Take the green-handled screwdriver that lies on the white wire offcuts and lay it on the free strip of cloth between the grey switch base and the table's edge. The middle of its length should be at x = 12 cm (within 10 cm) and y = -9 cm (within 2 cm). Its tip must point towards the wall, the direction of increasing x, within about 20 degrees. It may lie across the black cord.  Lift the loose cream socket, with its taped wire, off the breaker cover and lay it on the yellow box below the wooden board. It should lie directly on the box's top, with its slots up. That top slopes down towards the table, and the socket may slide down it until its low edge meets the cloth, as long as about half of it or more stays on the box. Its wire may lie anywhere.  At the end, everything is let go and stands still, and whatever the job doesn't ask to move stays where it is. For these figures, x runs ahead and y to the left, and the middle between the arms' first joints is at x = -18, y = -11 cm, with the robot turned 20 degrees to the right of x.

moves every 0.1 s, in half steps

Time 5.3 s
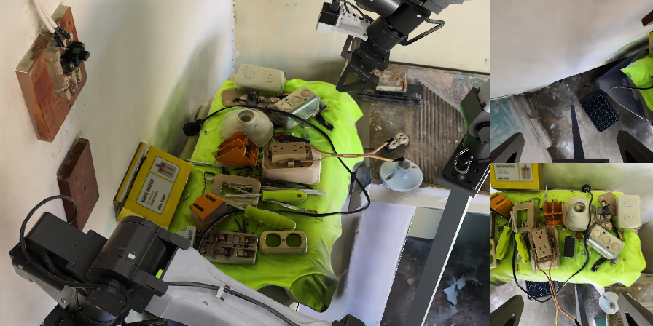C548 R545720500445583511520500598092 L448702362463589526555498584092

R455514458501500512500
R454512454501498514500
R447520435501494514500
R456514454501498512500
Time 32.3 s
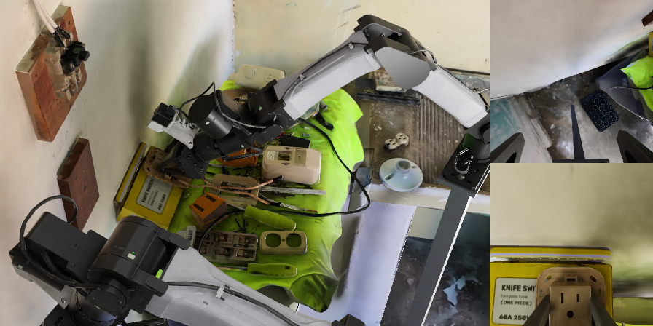C548 R460758481419557518522500598034 L448702362463589526555498584092

R492494495503504506490
R492494495503504506490
R494492495
R496492498
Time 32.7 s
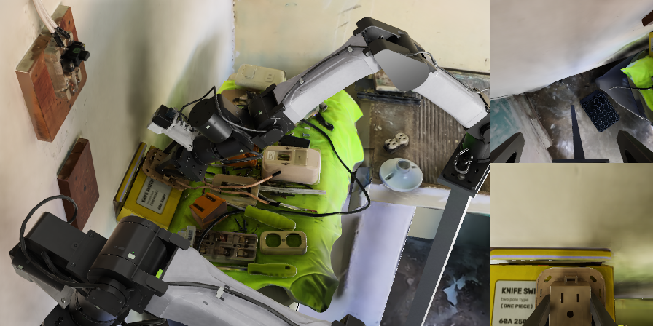C548 R460758480419555520523499597034 L448702362463589526555498584092

R496492500
R496494500
R496494500
R496494500
R496494500
R498494500
R498494500
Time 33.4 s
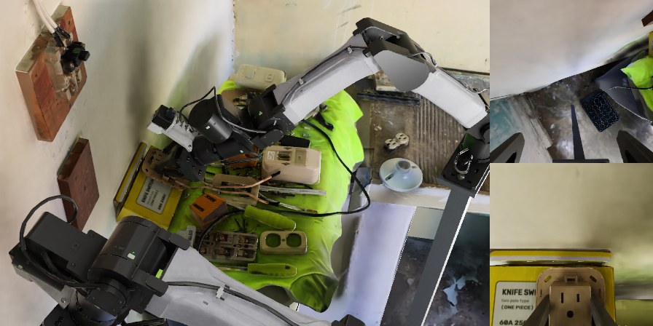C548 R459758480418554520524499597034 L448702362463589526555498584092

R498496500
R498496500
hold
hold
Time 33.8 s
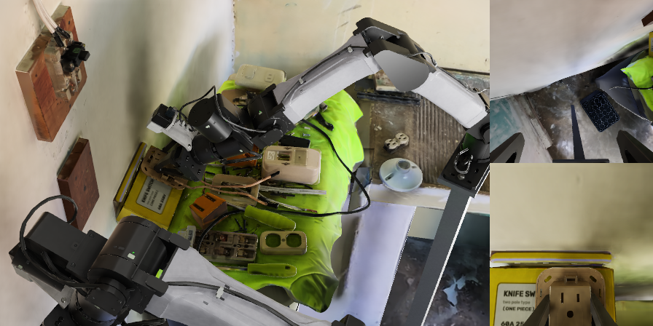C548 R459757480418554520524499597034 L448702362463589526555498584092

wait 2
R498506502
R496512502
R496512502
R494512503
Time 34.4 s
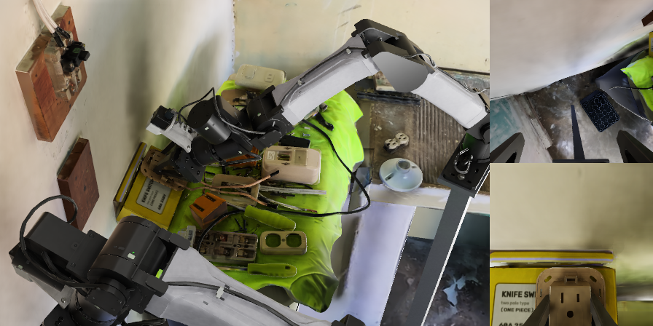C548 R459758480418554520524499597034 L448702362463589526555498584092

R493514505
R494512503
R493514505
R492516505
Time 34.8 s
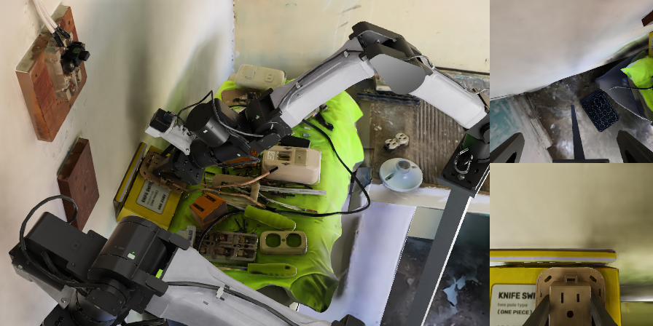C548 R458760480418554520524499597034 L448702362463589526555498584092

R493512505
R496508504
R496504502
R498502502
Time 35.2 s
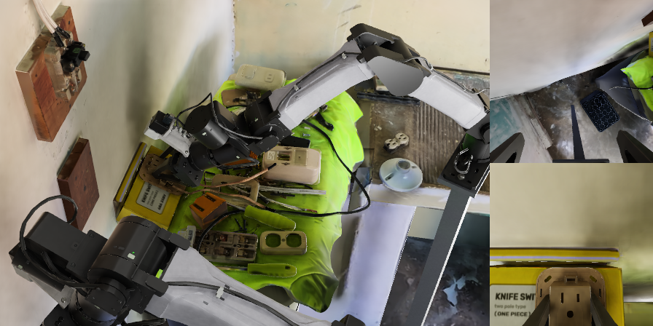C548 R458761480418554520524499597034 L448702362463589526555498584092

hold
R498502504
hold
R498502502
R500504502
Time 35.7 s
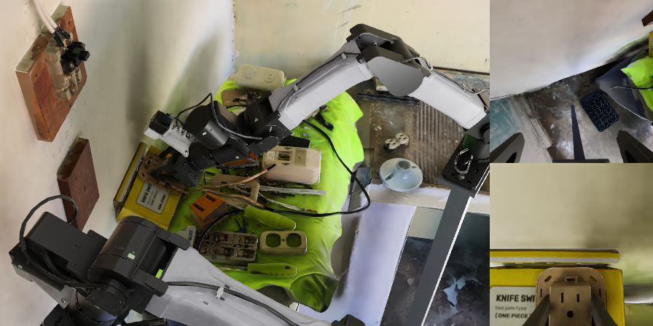C548 R457761480418554520523499597034 L448702362463589526555498584092

R500504502
hold
hold
hold
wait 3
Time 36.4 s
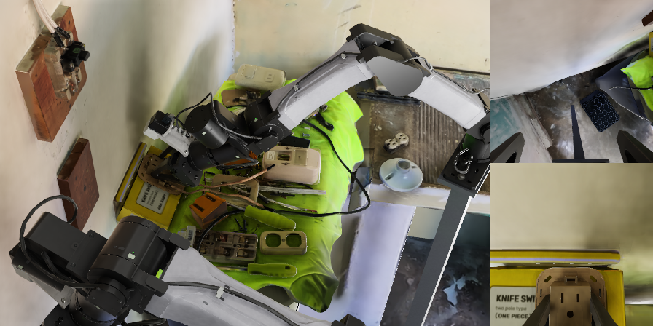C548 R457761480418554520523500597034 L448702362463589526555498584092

R502502502500502498527
R502502502500502498526
R502502502500502498520
hold
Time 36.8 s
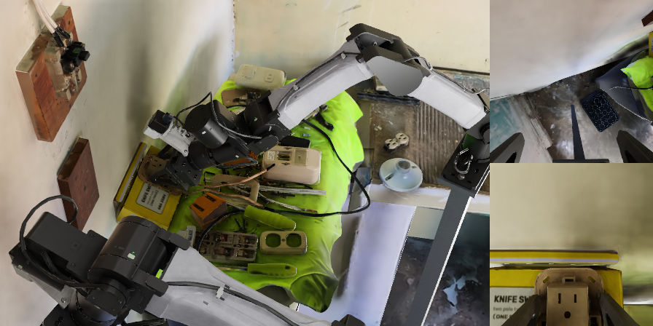C548 R457761480418554520523500597059 L448702362463589526555498584092

hold
hold
R510482497
R518464496
R531450491
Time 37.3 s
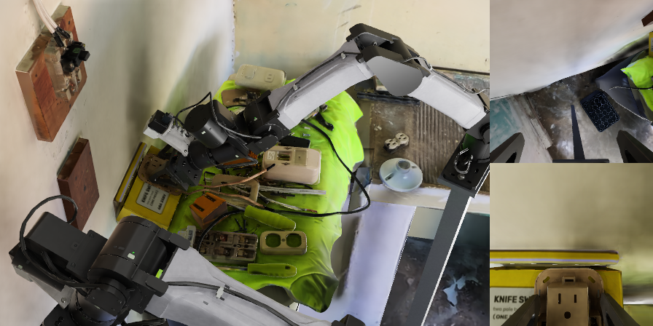C548 R457761480418554520523499597060 L448702362463589526555498584092

R539432489
R560416481499502494500
R577402469495502490500
R580408463495502488500
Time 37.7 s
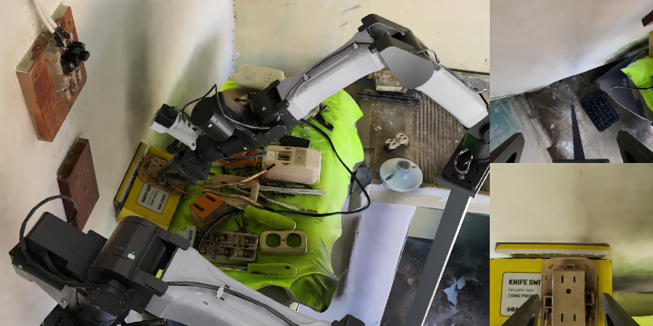C548 R463754478420557519523499597060 L448702362463589526555498584092

R588424460493502483500
R597446464494502477500
R603462469494504471500
R607460469496504472500
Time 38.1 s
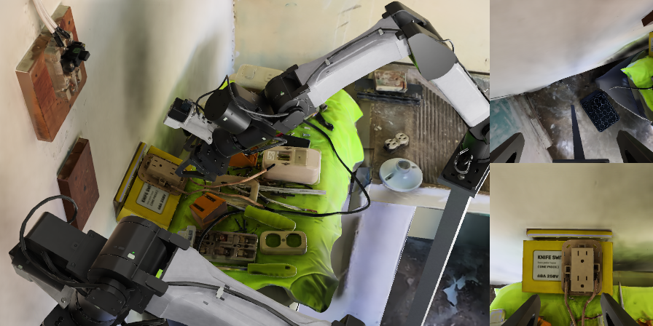C548 R473747471425565517522500598060 L448702362463589526555498584092

R609454467494504471500
R607450469496504474500
R607442469494506475500
R603438471494506477500
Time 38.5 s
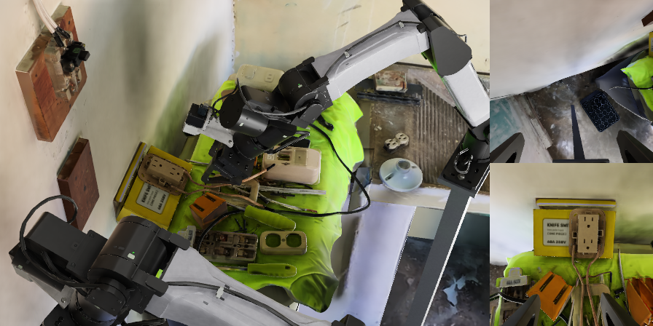C548 R485745465435574515521498598060 L448702362463589526555498584092

R599434473494506479500
R580440483495504486500
R573444488495504488500
R567450490495504488500
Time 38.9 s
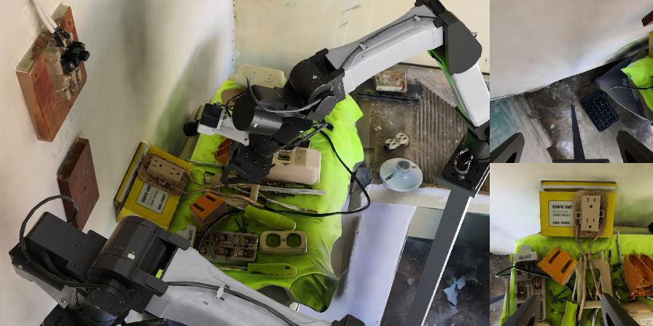C548 R493741461441579515522498597060 L448702362463589526555498584092

R565450488495504488500
R562448485495502492500
R557452487495502492500
R553454491495500493500
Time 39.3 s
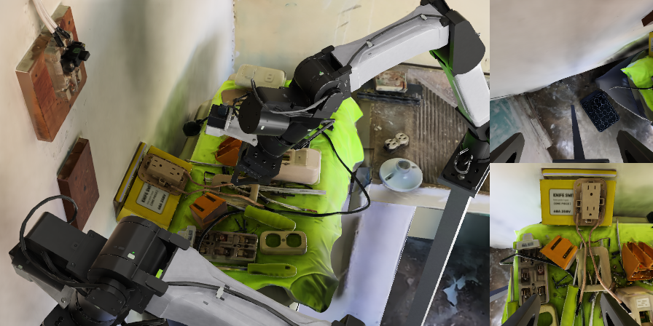C548 R498739459445582515523497597060 L448702362463589526555498584092

R549452492495500493500
R549454494494500495500
R547452492494500495500
R545452492494500497500
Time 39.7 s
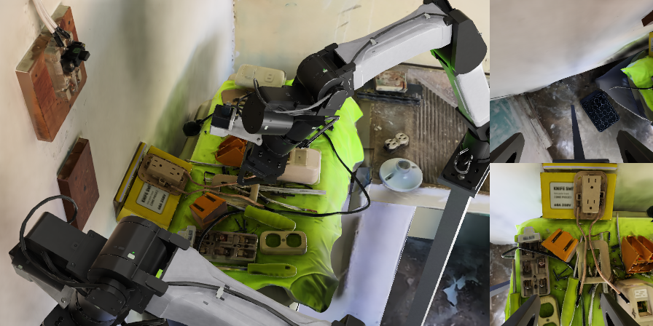C548 R500738458448584515523497597060 L448702362463589526555498584092

R541454494
R536456497
R532456499
R530458499
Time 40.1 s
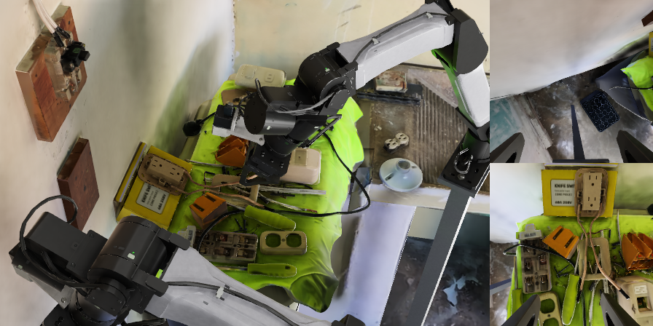C548 R501738458448584514523497597060 L448702362463589526555498584092

R530458499
R530458499
R526462500
R518474500
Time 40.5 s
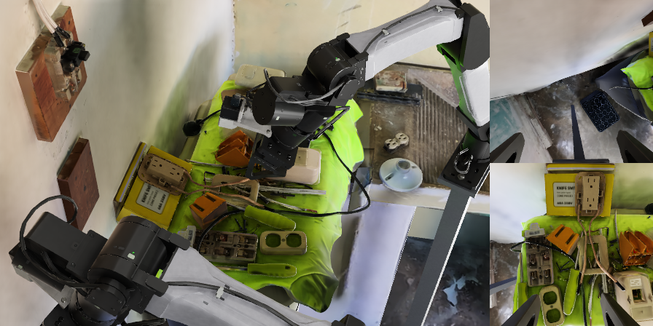C548 R504732457447584513523500597060 L448702362463589526555498584092

R510494501
R504510502
R500514500
R498512500
